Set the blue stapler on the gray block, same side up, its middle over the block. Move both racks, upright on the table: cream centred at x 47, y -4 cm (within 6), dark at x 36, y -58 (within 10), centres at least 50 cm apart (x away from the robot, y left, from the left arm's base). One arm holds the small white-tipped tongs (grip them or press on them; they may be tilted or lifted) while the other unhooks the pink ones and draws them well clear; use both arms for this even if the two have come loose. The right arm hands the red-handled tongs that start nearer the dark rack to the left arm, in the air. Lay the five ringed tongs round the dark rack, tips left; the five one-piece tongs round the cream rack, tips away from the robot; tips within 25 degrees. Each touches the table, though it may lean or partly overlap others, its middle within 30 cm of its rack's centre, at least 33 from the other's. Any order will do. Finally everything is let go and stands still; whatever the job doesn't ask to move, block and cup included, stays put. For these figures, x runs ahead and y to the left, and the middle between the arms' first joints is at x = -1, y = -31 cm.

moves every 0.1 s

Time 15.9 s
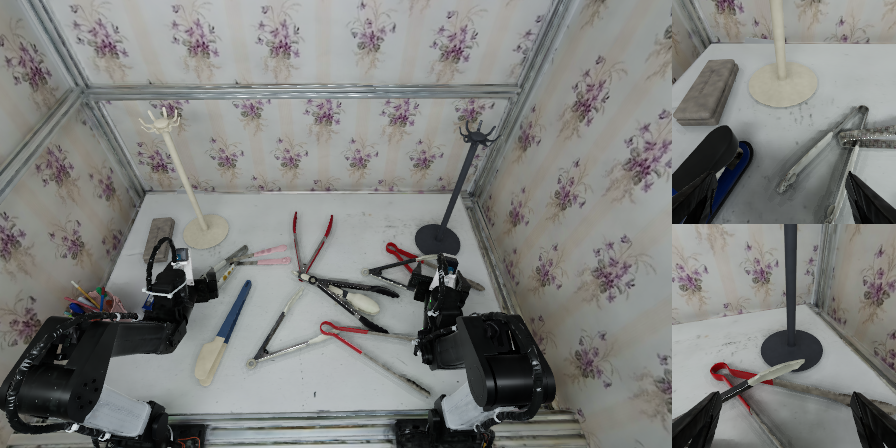C549 R572693379522521595597506477093 L408701380489543589599502512094

R495497500494498496500 L493497498493503501470
R490495500488497492500 L486493496487506502470
R485490500484495488500 L482488496482510502484
R484490501481494486500 L482487495479513502500
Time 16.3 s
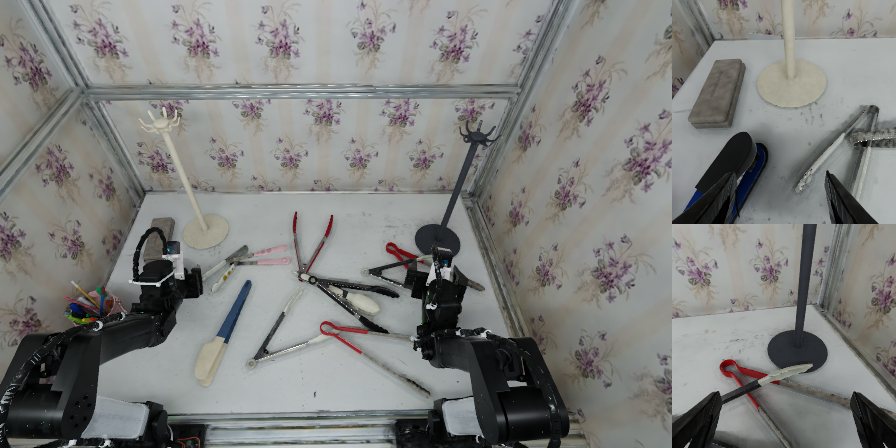C549 R568688379518525595598499481093 L403697380490550586599504510064

R487501498477494484500 L486498490474516502500
R489508495474494483500 L488506484471518502500
R489508493474493483500 L489508481471519501500
R489503493475492483500 L490507481473519499500
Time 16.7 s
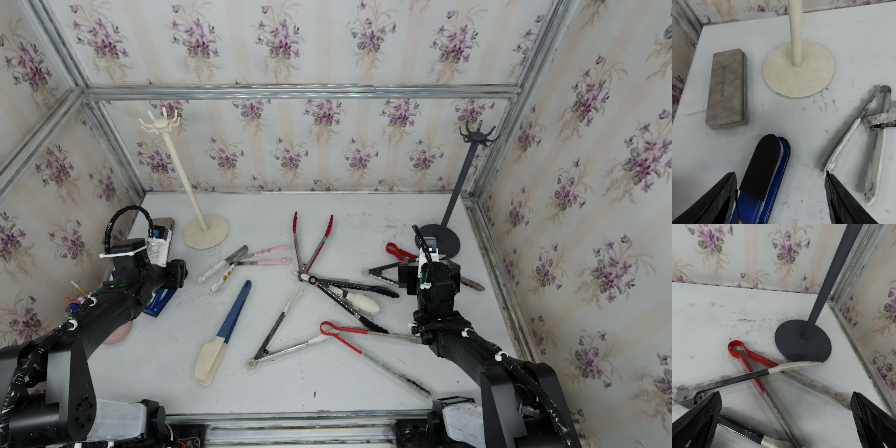C549 R563686380515542590598483492093 L395693380498567574600507497064

R494502493482494487500 L497510483479516498500
R495501493484494488500 L499512483480515498500
R494501493485494489500 L499510483482515497500
R492494496487493490500 L495504488484514497500
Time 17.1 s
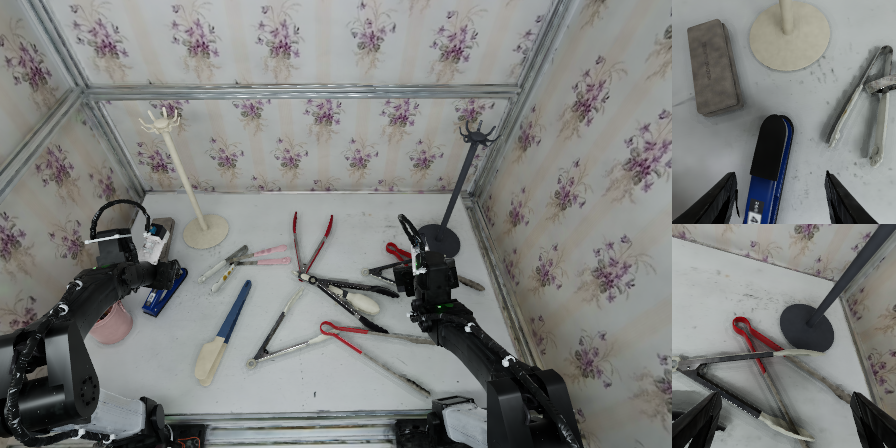C549 R561687378515554583596473501093 L392695378505578562599505485064

R494491498492495493500 L497501490489511498500
R496494497492496494500 L501501490490510498500
R495496496492495494500 L501502490490510497500
R493493498492494494500 L497500492490509497500
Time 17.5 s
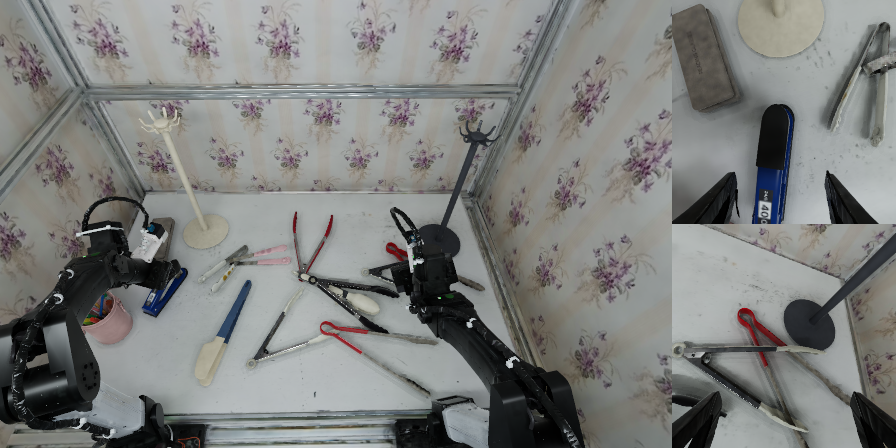C549 R559685378514560579594467509093 L390695377511584553597502476064

R492492500493494494500 L494498493491509497500
R492493500492494494500 L496499492491509496500
R495496499494495496500 L500499492493507496500
R497497499496497497500 L503500492495505497500
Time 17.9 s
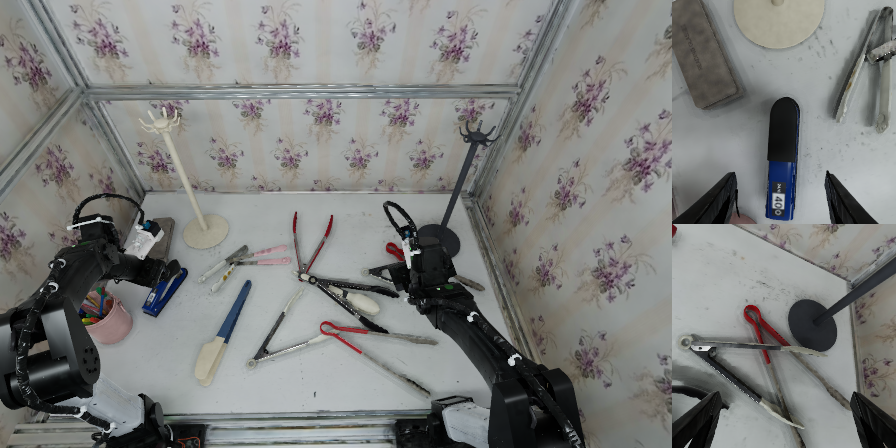C549 R557684378513564575592464515093 L387694376514587547596500471064

R498498499498498498500 L505500493496504497500
R499496500 L504499495497503497500
R499495501 L504498497498502497500
R498494502 L503498498499502497500
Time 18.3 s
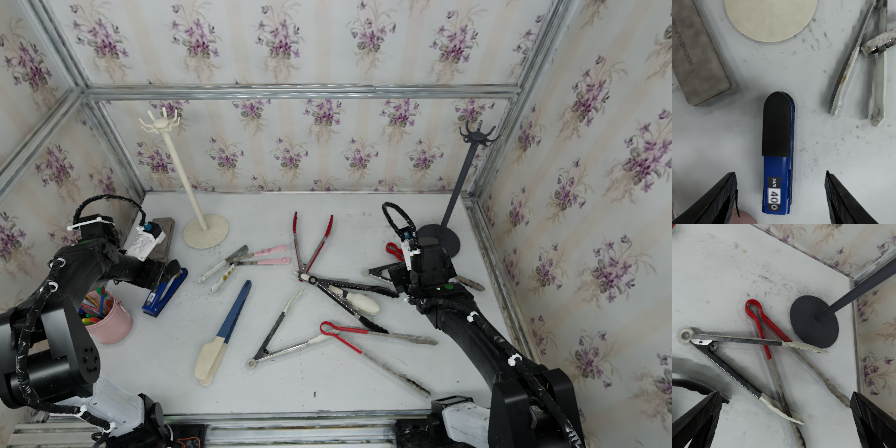C549 R557684377513566574591463517093 L388695375516588544595498469064

R498494502 L502498499
R499495502
R500498501
hold
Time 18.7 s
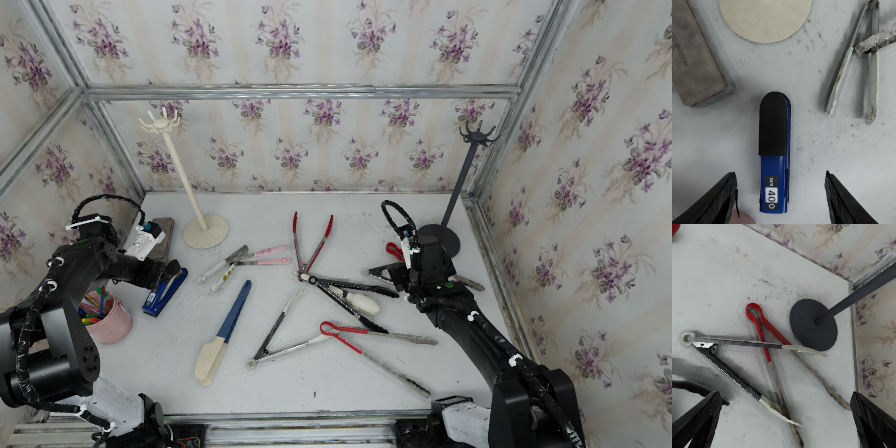C549 R557683378513565575591463517093 L388694375518588544595496468064

hold
hold
hold
R495503500495496497460 L496513503498501501500
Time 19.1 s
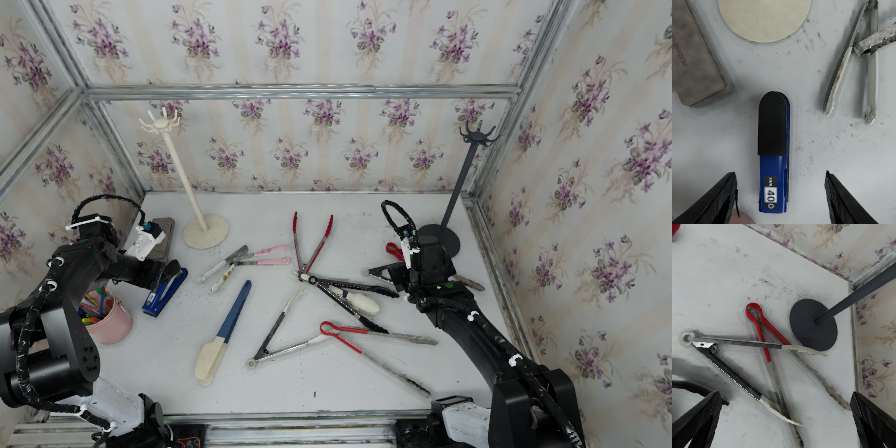C549 R557683378513565575591463517093 L388694375518588543595496468064

R489506499489491493460 L493526506496502502500
R484509499485487490460 L492537508496503502500
R483514496482485489476 L492539509497502503500
R484518493480484489485 L494534508500501504500
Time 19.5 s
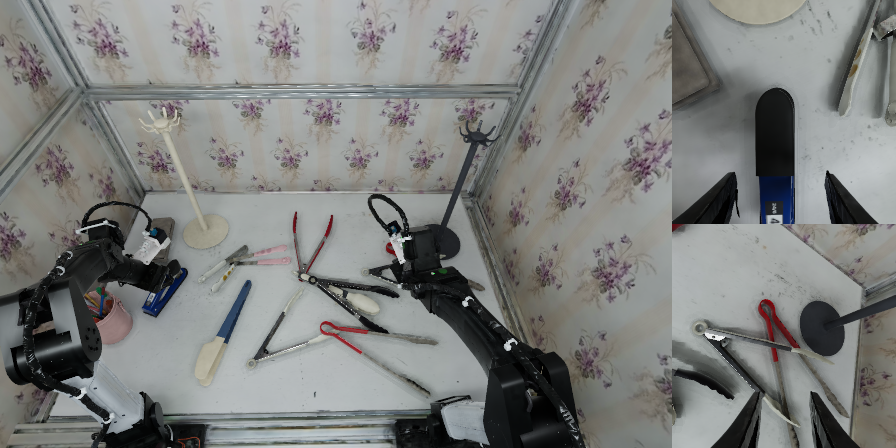C549 R552683380510573568585458532032 L387705377520590538594494466064

R484519491479483489500 L496532505501501504500
R483518491479481489500 L498528501501500503500
R483518490480481490500 L499524502
R484518489480480491500 L499516501
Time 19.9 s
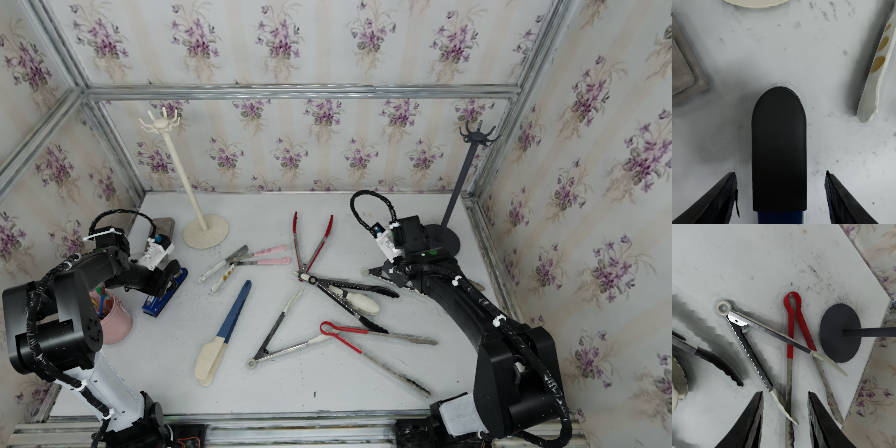C549 R546686380507583556573457553031 L386712378520590539594495465064

R484518488479479491500 L499510500
R483517489479479492500 L500507498499500502460
R482517488480478493500 L501507496499500502460
R483518487480477494500 L501508496498500502460
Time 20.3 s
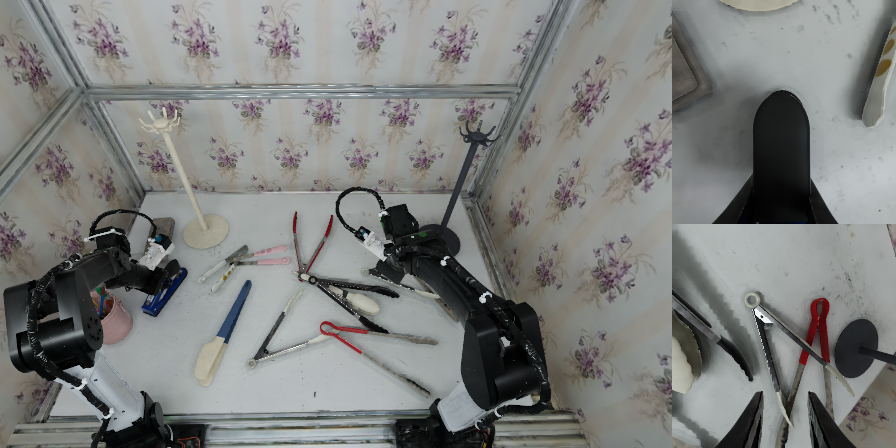C549 R541689381504590543557463573031 L386712379519590540594495465030

R484518486480477495500 L501508496498500502470
R483517486480477496500 L500508496498500502470
R482517486480476496500 L499507496498499502470
R484516484481477497500 L499492496
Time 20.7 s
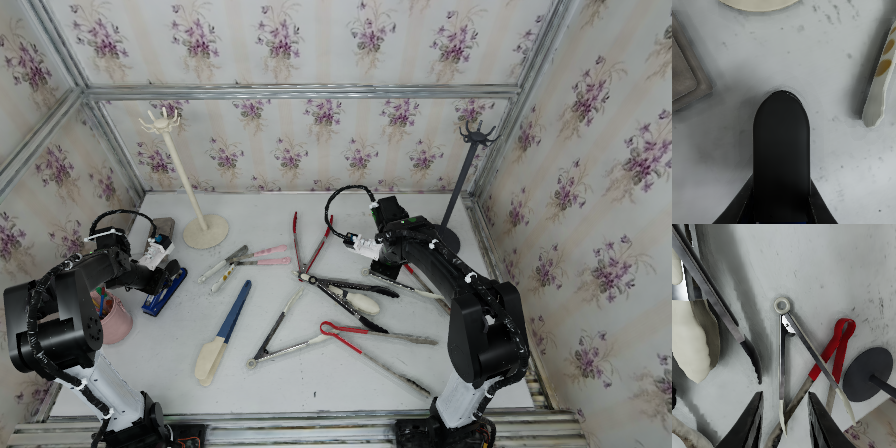C549 R535692381501596529539473588031 L386712379519590540594495465030

R486515484482479498500 L499477496
R489514483483482499500 L499467496
R488513484484482500500 L499453501
R487513484483481500500 L499442509502497501490
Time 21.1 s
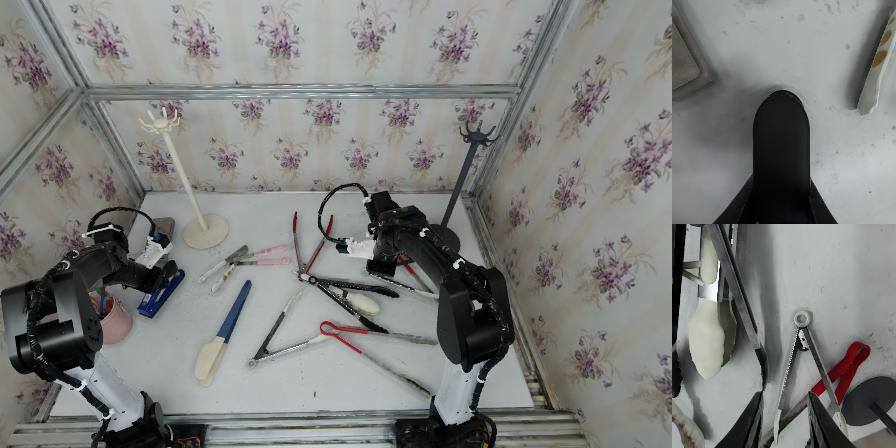C549 R531695381497598519522482596031 L385708377518592535594495467030

R488512484485483501500 L500442513504497501490
R492510484487488501500 L500450523504493501490
R497509483490493500500 L501460530502489500490
R499507485492496500500 L500465539501486499490
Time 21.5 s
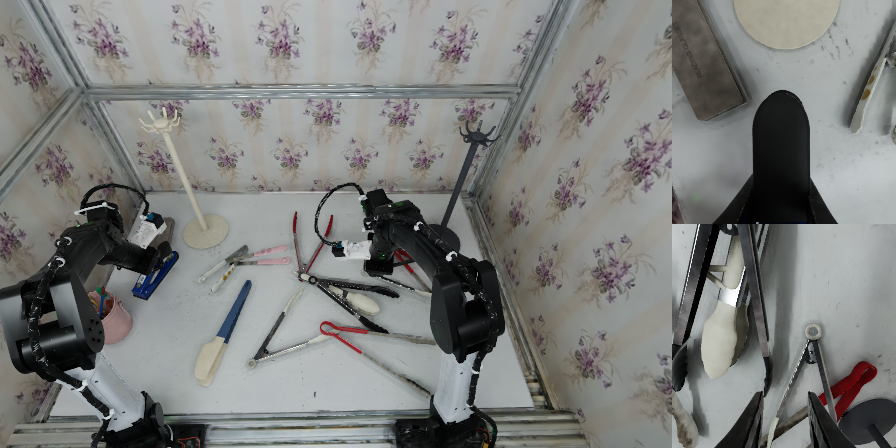C549 R528696381495599512512489599031 L384696385513591538596498472030

R500506487493497500500 L495473544501484499490
R500506488494498500500 L490479542500482499490
R500506489494499500500 L487480541500481499490
R500506491495499500500 L491481529501486499490
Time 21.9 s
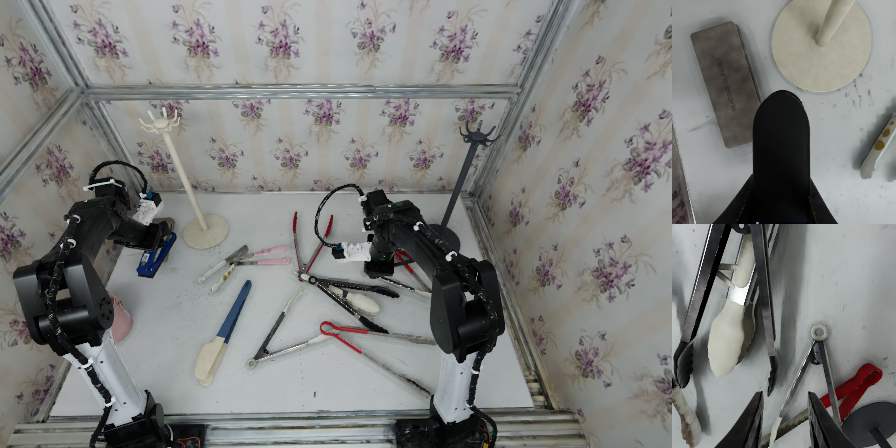C549 R528696380495599510510491599031 L381693397508592539599498485030

R500505493496500500500 L487481529502486499490
R500504495 L483482528502486499490
R500502497 L478482536502486500490
R500502498 L481483529503488500490
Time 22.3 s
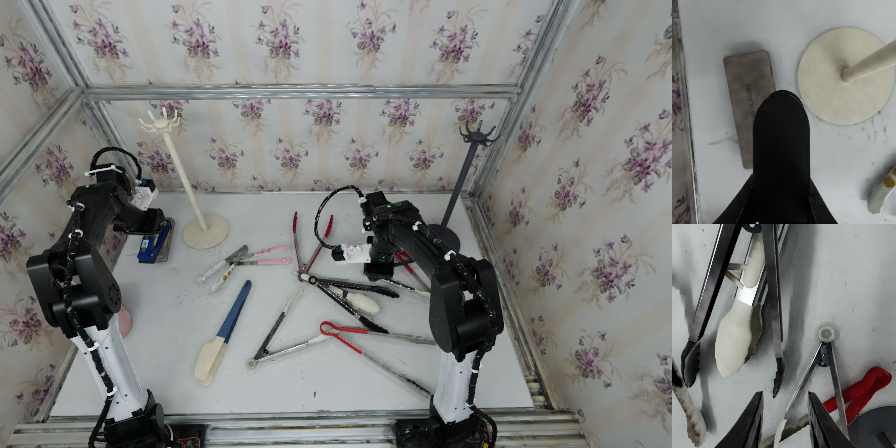C549 R528697378495600507510494599031 L376692409503592540600498498030

R500502499 L484484522502489500490
L486484516502490499490
L484483517502491500490
R501502499 L485484516503492500490
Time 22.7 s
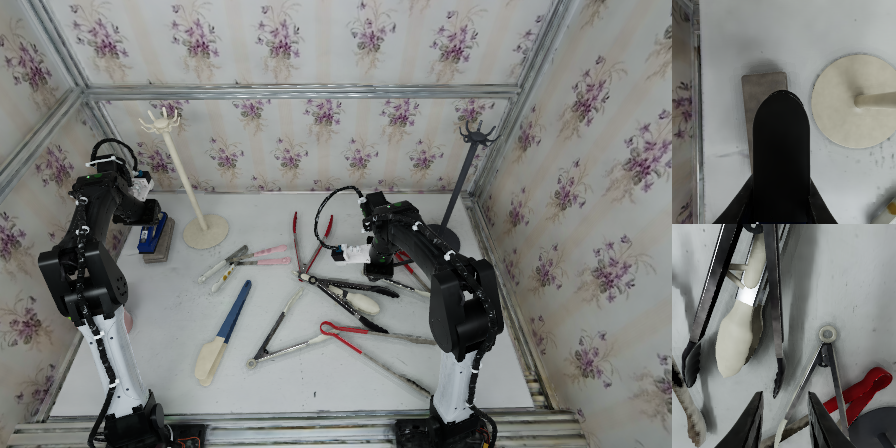C549 R528697378495600506509494599031 L372691415500592540600498505030

L486485511502492500490
L487486508502493499490
L489485507502494500490
L489485507503494500490
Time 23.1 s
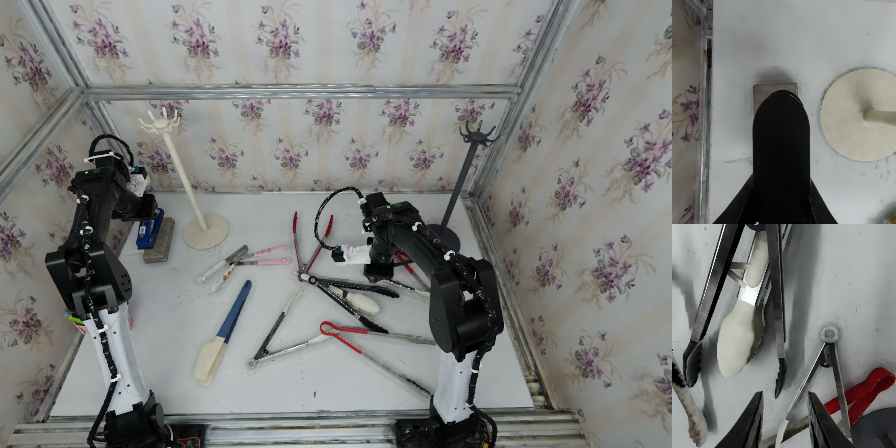C549 R528698377495600506509494599031 L369691418498592540600498509030

L490485507503494500490
L490485507503495500490
L491486506503495500490
L493486502503496500490
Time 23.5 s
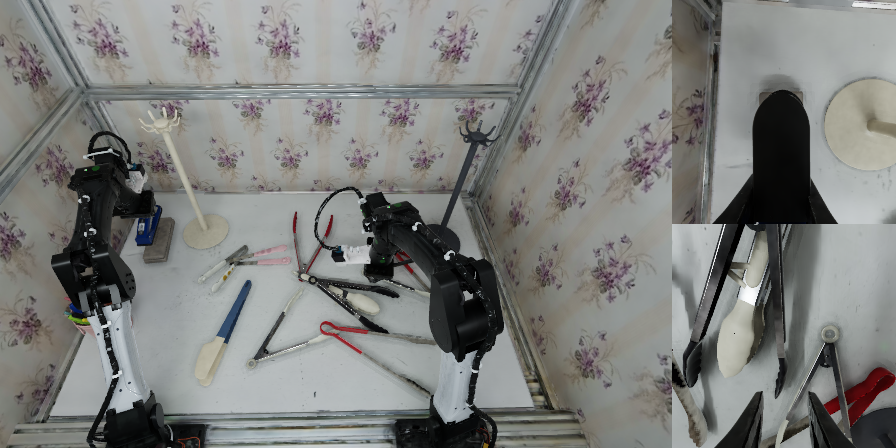C549 R528698377495600506509494599031 L368690420497592540599498512030

L495487500502497500490
L496486500503497500490
L495485501503497500490
L495486502504498500490
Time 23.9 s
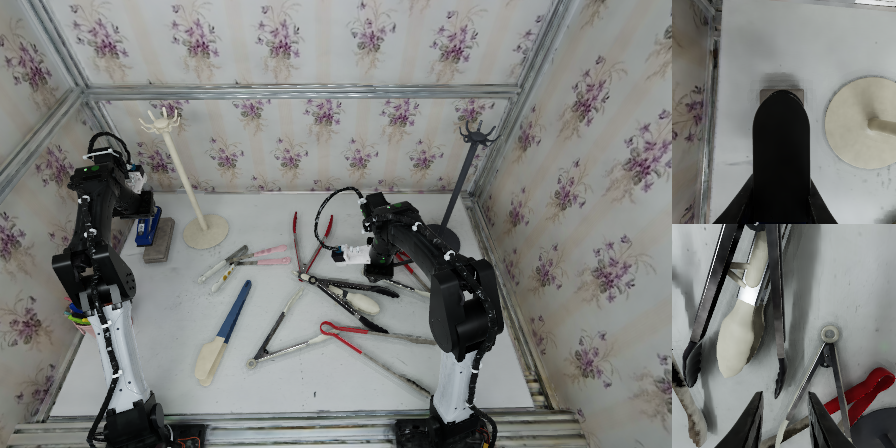C549 R528698378495600506509494599031 L368690420497592539599497513030

L496486502504498501490
L497490502503499501490
L499491502
L500491502
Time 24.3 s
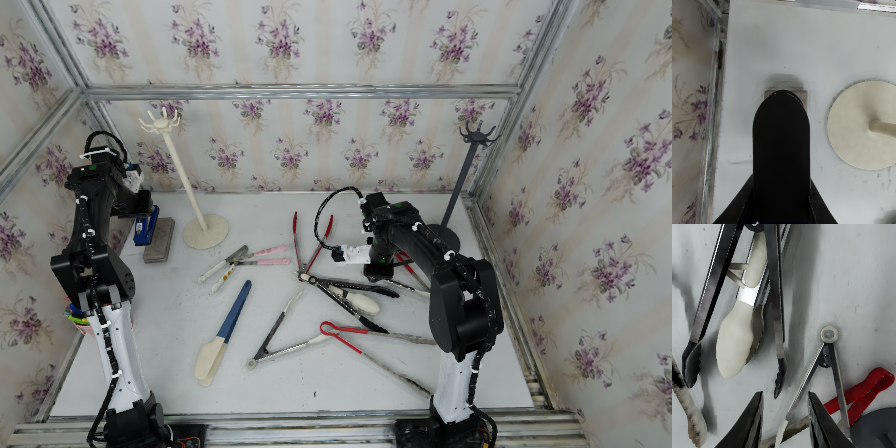C549 R528698378495600506510494599031 L367689420497592540599497515030

L500491502
L500492502
L500492501
L501493501
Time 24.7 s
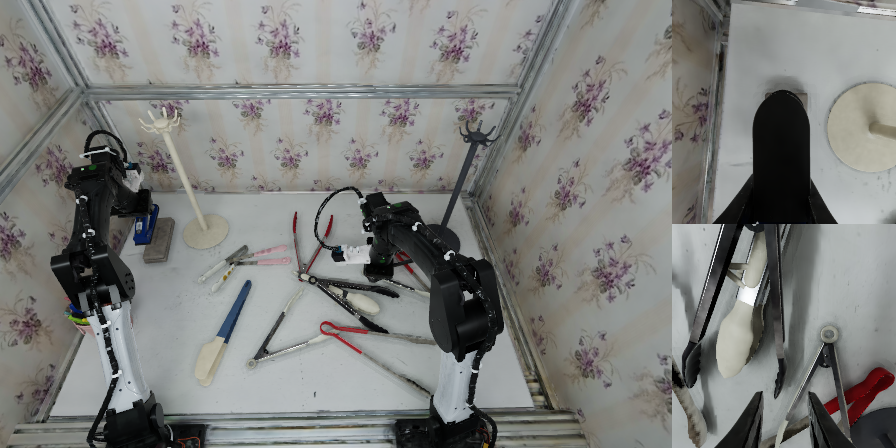C549 R528698378495600506510494599031 L366689420496591541599497515030

L501493500
L501494500
L501497500
hold
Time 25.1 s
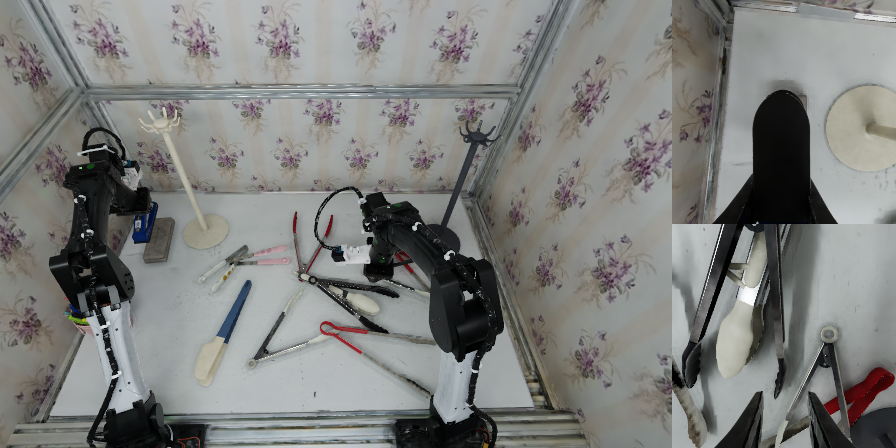C549 R528698378495600506510494599031 L366687420496591542599498515030

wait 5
L501502500
hold
hold
hold
R499513500
R498527500500499500500
R498536500 L499516500
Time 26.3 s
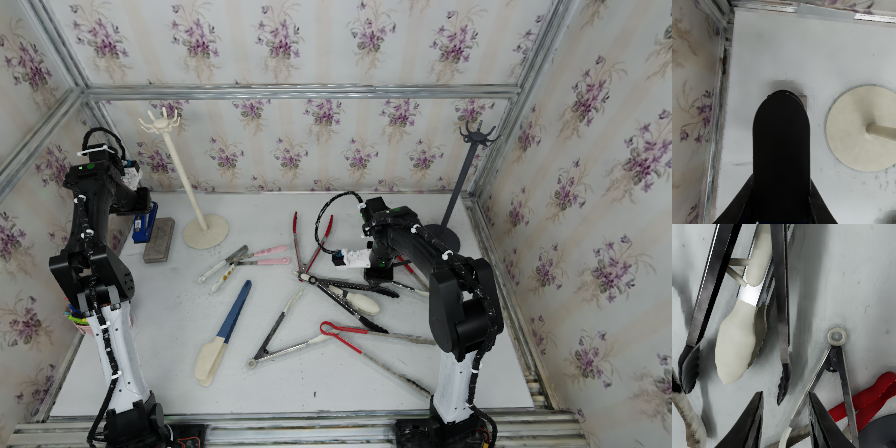C549 R529703376495600505510496599031 L366687420496591542599498515030

R496536504 L498531501499499500490
R494528508 L498533501
R493524510503499501500 L496532506
R493523509503499501500 L495528510506499501490
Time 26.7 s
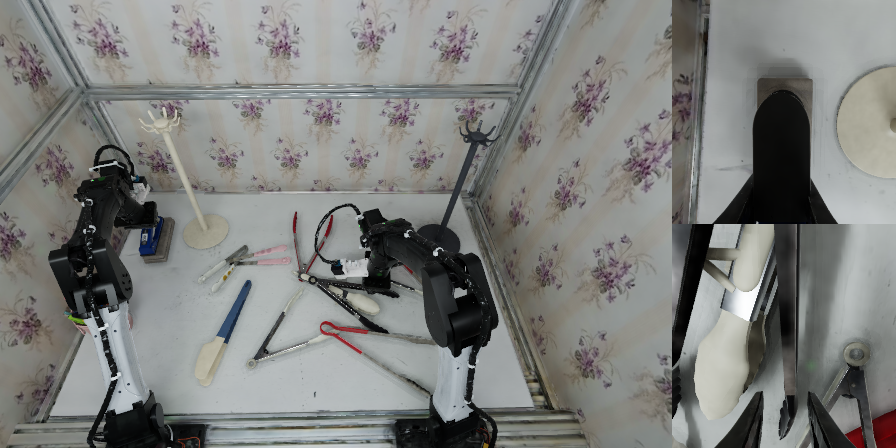C549 R528711377496600504509496599031 L367700418497593537599497515030

R495518507 L496517510506499501490
R496517505 L496511510506499501490
R496514505 L497512508504499501490
R497511504 L498511503
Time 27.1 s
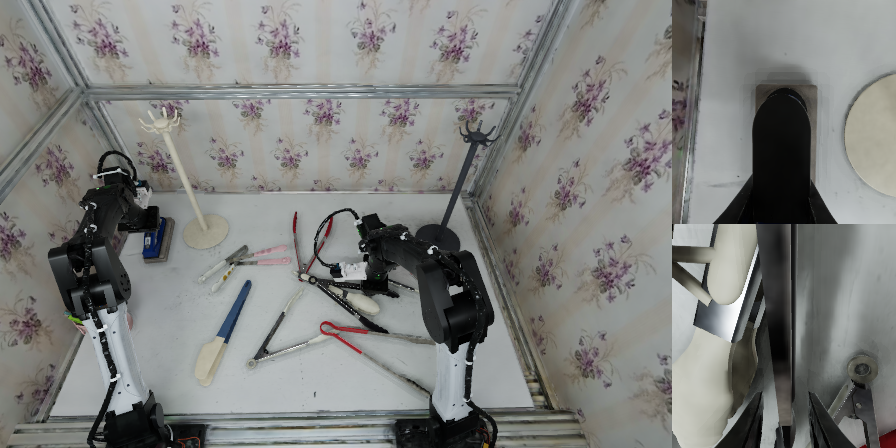C549 R527716378495600506509494599031 L366705420496591541599498515030

R497508502 L498511503
R498504502500499500469 L498511503501500500527
R498503501500499500469 L498512503500500499527
R498503500500500500488 L498512502500500499523
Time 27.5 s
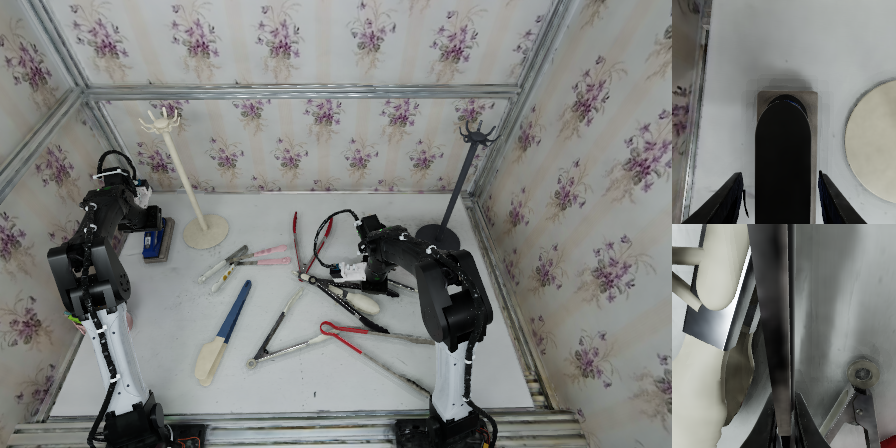C549 R527717378495600507509494599010 L366704421495590544599498515055

R498503500500499500490 L500512498
R499503500500500500490 L501513496497500498500
R499503500499500500490 L501513495497500498500
R499483499 L502494487497500498500
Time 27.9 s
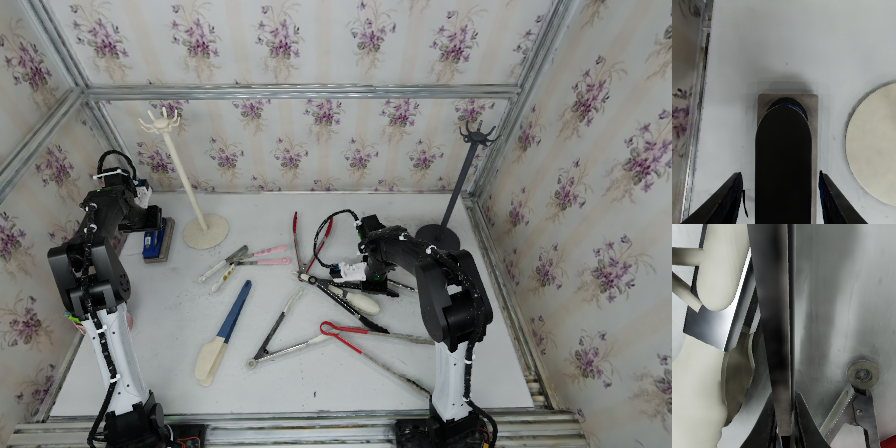C549 R527717378495600507509494599010 L366705421495590544599498515056

R499463499 L503474479497500499500
R499444501 L508458473497501500480
R500430501 L513442470499503501480
R503435496500502500490 L524451470499507502489
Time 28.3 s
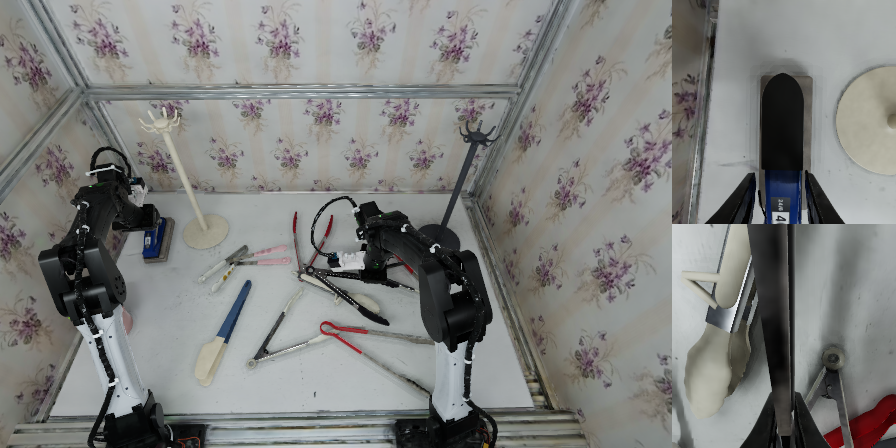C549 R526706381495600506509494599010 L367696415495590542599498515036

R507443490499504500490 L535470470497512503500
R509451488499505500490 L542490471494514503500
R511463488498509501490 L548500474493517504500
R513470490499513502490 L548499477494518505500
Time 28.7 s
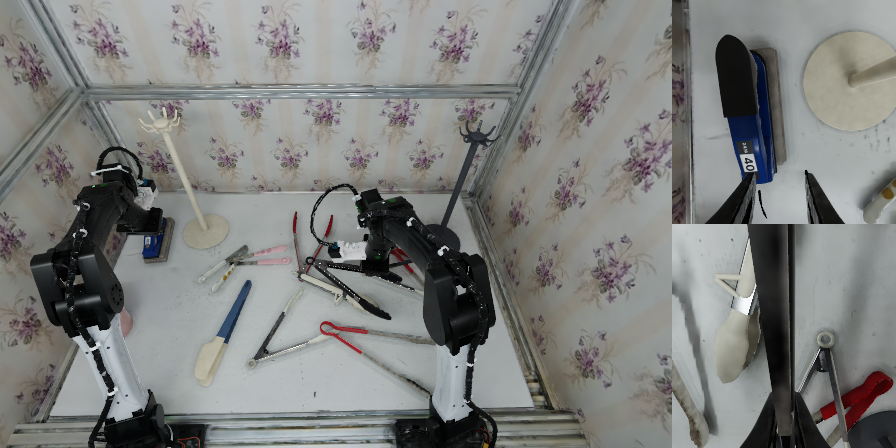C549 R526698379496600504513497599010 L379693406499593538600500502036

R514474491500515502490 L544494477496518506500
R512476494501513502490 L531490484498513505500
R513478495501515503490 L530490484499513505500
R513481494500516503490 L533492483498514505500
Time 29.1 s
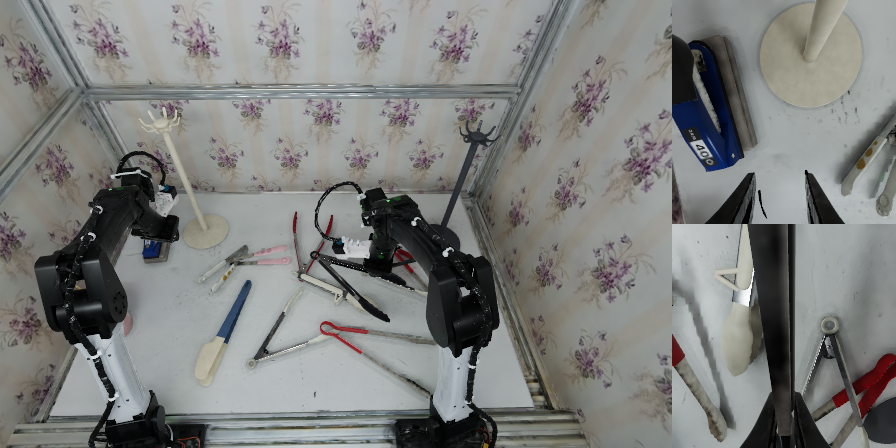C549 R529696378496600502523499597010 L389693402502594535599502490036

R515482493500518503490 L540495478497516505500
R513482493500515503490 L533493484498514505500
R512482492500515503490 L532493483498514504500
R512483492500516503490 L532494481498514505500
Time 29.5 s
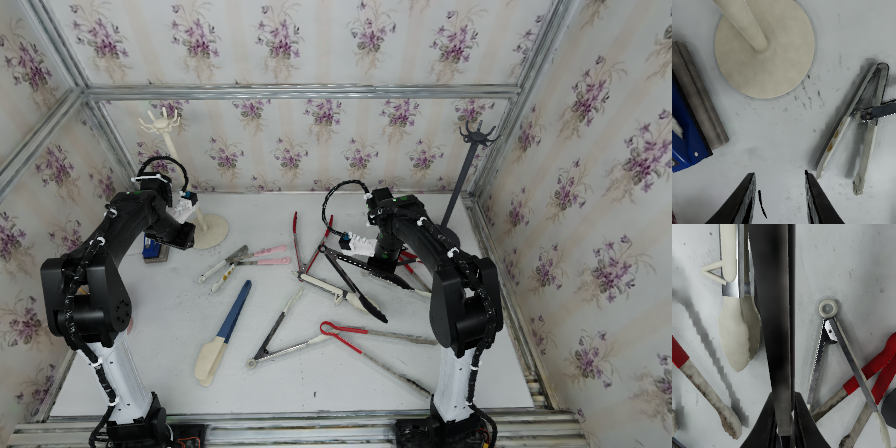C549 R533696377496600501538501592010 L401693397504595532597504474036

R514483491500518503490 L538496476497515505500
R512483492501515503490 L533495480498513504500
R512483493501515503490 L533494481498514504500
R512483493501516503490 L532495480498514504500
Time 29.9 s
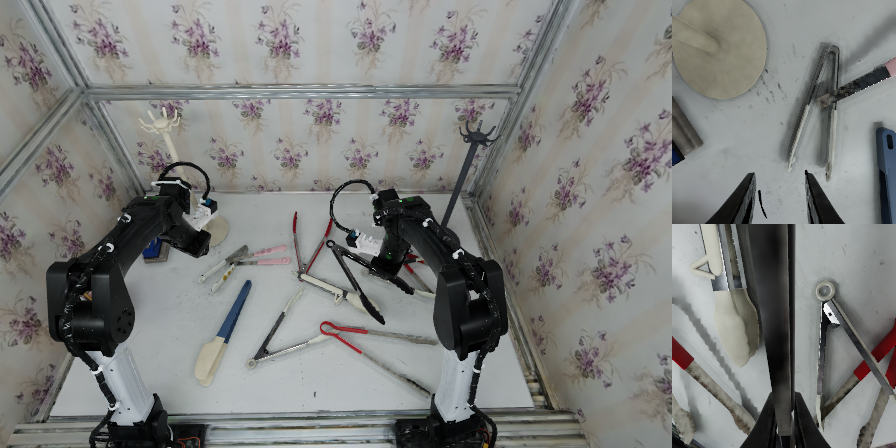C549 R536696375496600500551502586010 L412693392506596529592506461036

R513484492500518504490 L537497476497516504500
R511484493500515503490 L531496479497513503500
R511483493500515504490 L532495479497514503500
R510483493501516504490 L532496478497514503500
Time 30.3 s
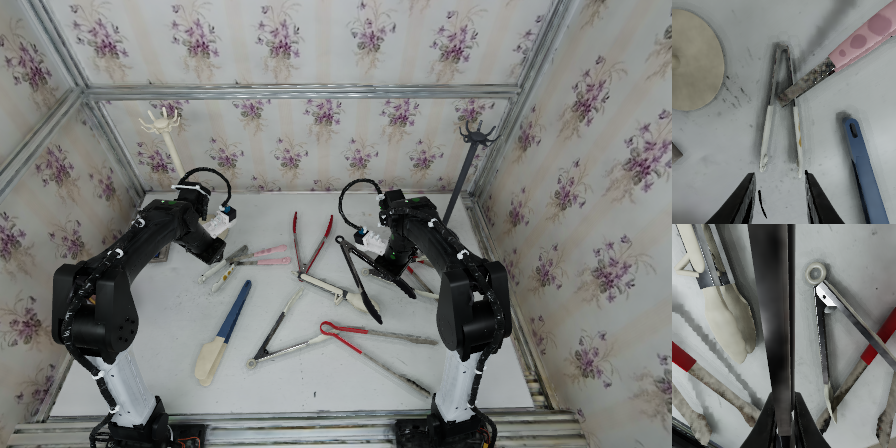C549 R539696374495600498562504579010 L422693388508596527586507450036

R512484492500518504490 L537497473497516503500
R510484492501515503490 L531497477497513503500
R510484493501515503490 L531496477497513503500
R510484492501516503490 L531496477497514503500
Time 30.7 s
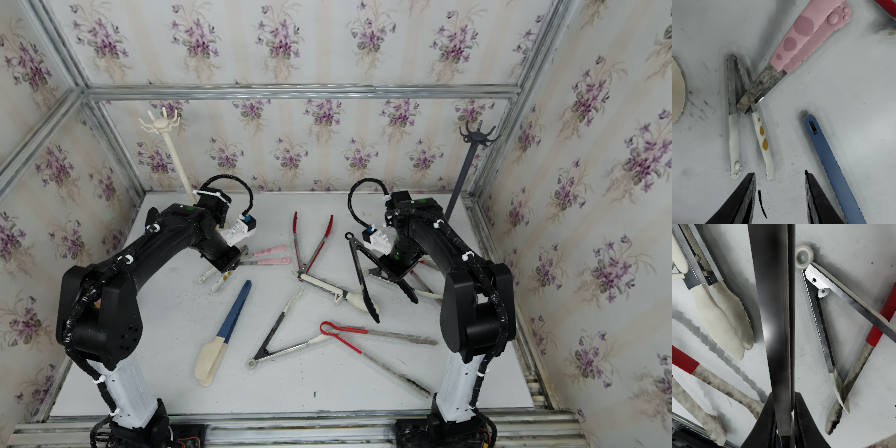C549 R542696373494600497573506568010 L434694383510597523577507437036

R512484492500518503490 L536497474497516503500
R510484493501515503490 L530497477498513503500
R510484493501515503490 L529497477498513503500
R510485492501516503490 L530497477498514502500
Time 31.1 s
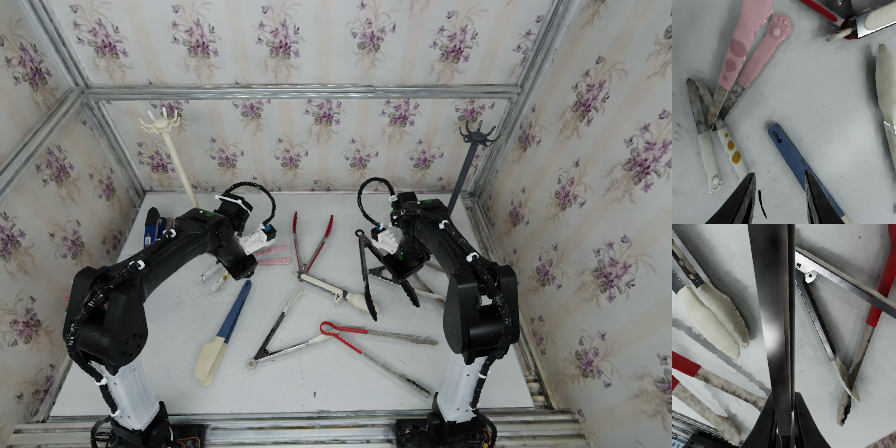C549 R545696371494600496582507556010 L446694378512597520568507427036

R512485492500518504490 L535497474498516502500
R510485493501515503490 L528497477498513502500
R510485493501515503490 L529497477497514502500
R510485492501515503490 L530497477497514502500
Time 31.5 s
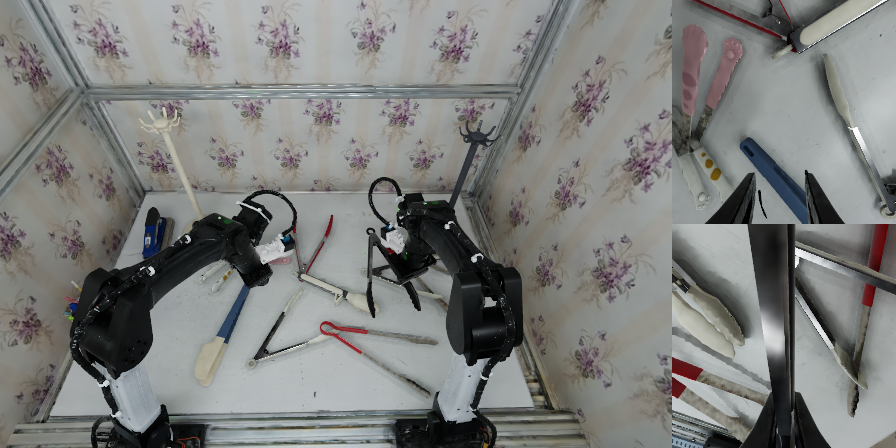C549 R548696370493600496589508545010 L455695373514597518558507419036

R512485492501517503490 L537498475497516502500
R510485493501515503490 L532497480498514501500
R509485493501515503490 L533498481498514501500
R509486493501516503490 L533501480497514501500
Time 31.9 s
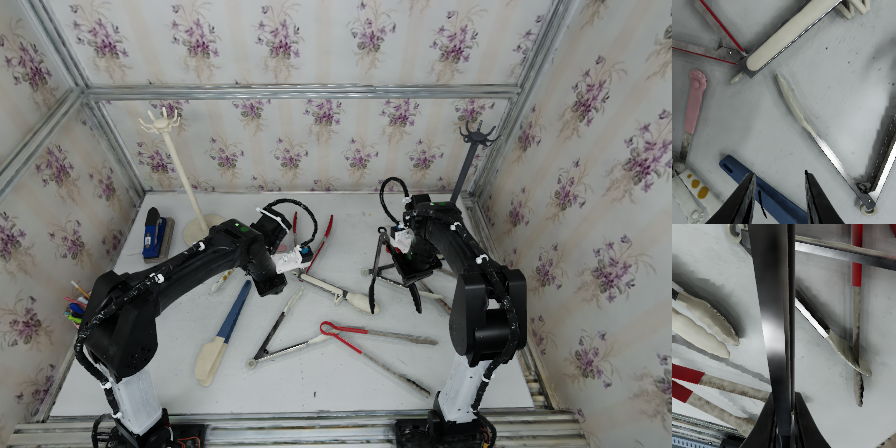C549 R551696369492600495595510531011 L467694367516598515545507411036

R511486492500518503490 L539502479497516501500
R510485493501515502490 L533502481497514501500
R510485493501515502490 L533501480497514501500
R510486493501516502490 L533501480497515501500
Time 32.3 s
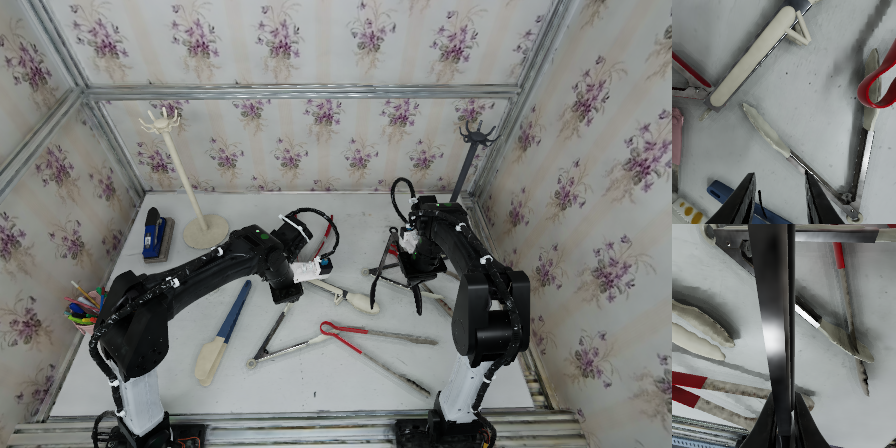C549 R554696368491599494598510518011 L477695362518598512533506406036

R512486492501517502490 L539501478497516500500
R510486493501514502490 L532501479497514500500
R509486493501515502490 L532502478497514500500
R509486493501516502490 L533501478497515501500
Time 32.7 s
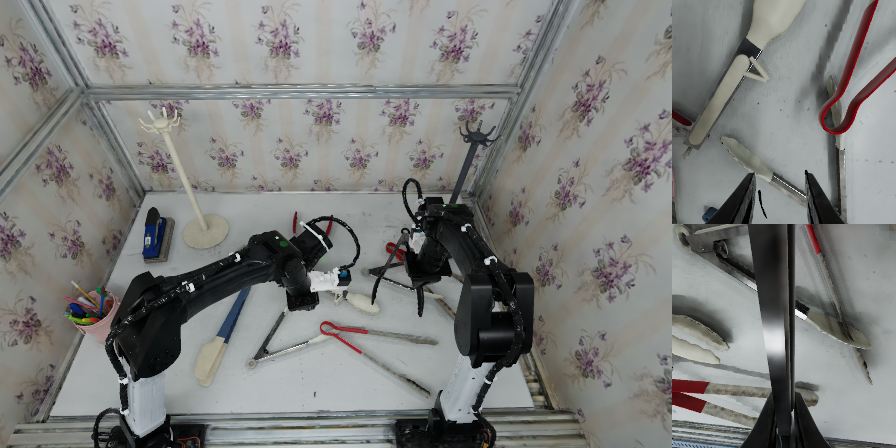C549 R557696366490599494599510504011 L487695357520598509520505402036

R511486492501518502490 L540502477498517501500
R510486493501515502490 L532502479497515501500
R510486493501515501490 L531503477497515501500
R510487493501516501490 L531502477497515501500
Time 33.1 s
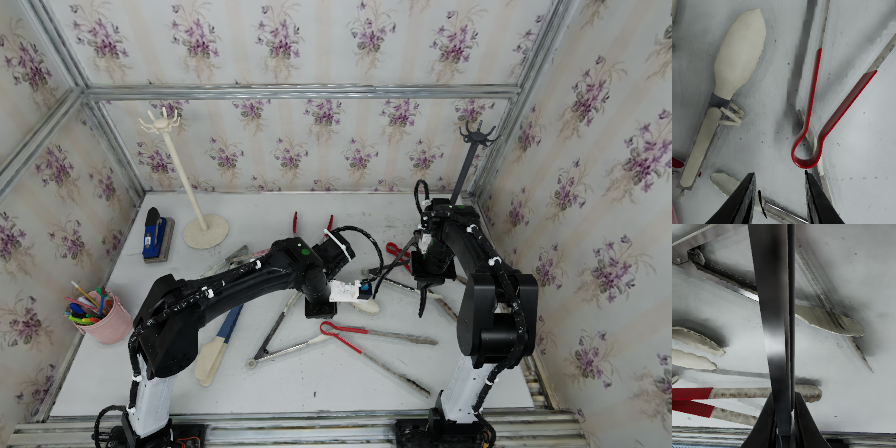C549 R560697365489599493599510488011 L500695352522597506505505400036

R511487492501517501490 L537502476498517500500
R510487493501515501490 L530503478498514500500
R512487492501518501490 L517503483497510501500
R515487491500522501490 L505502490497505502500
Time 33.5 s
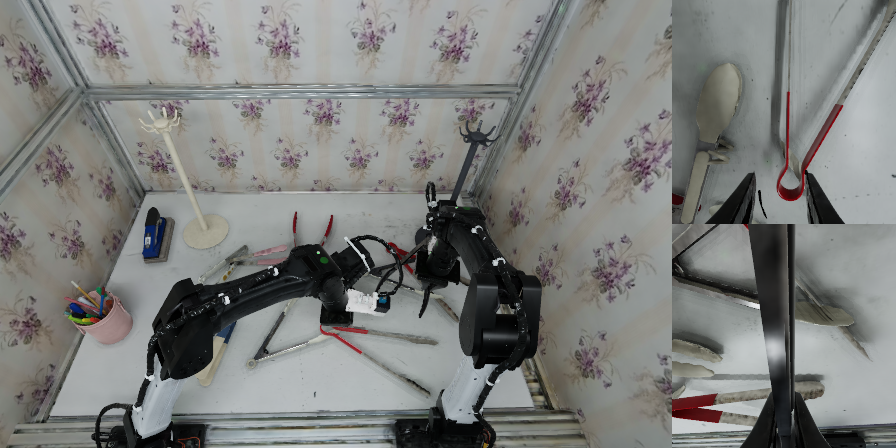C549 R562697363488599493596510473011 L509696347524597503493505400036

R518488490499526501490 L501501494498503502500
R520488490499528500490 L500501495498502502500
R519489489499529500490 L499502495498502502500
R518490489499529500490 L499502495498502502500
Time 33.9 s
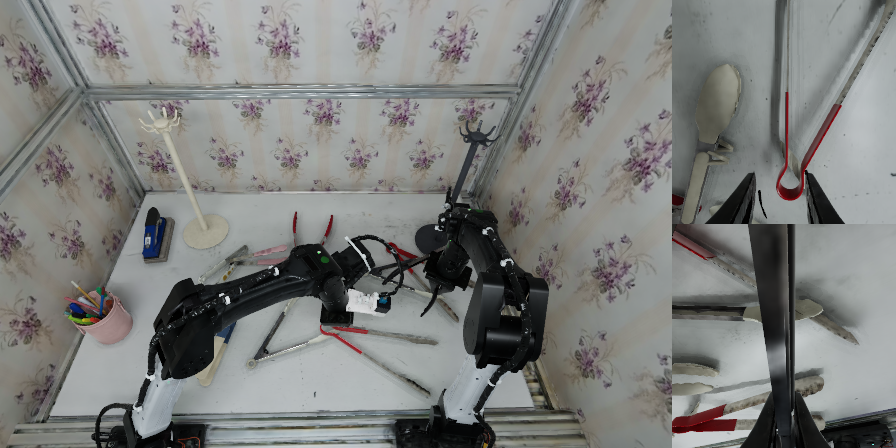C549 R567698362487599493587508451011 L509696347524597503492505400036

R519489489499530500490 L500502496498502502500
R519489490499530499490 L500501497
R518489490499528499490 L500501498
R515489490499525499490
